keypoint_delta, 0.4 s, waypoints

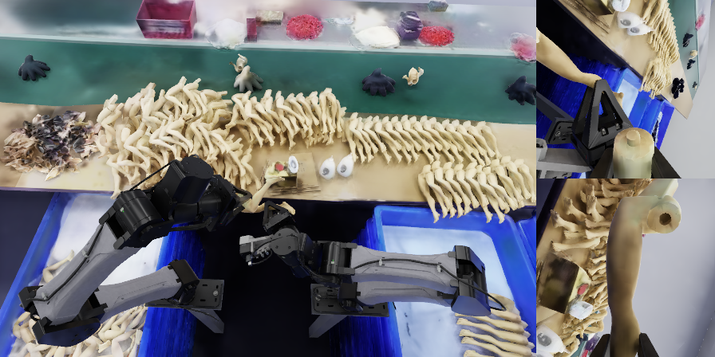R 11 738 363, -39 28 88, -36 -92 14, 20. L -49 631 331, 66 62 43, 48 -78 40, 24. Camera 951, 1 85 52, 100 -1 0

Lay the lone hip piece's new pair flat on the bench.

R526490520488506488503544487 L525533527466552475485510491
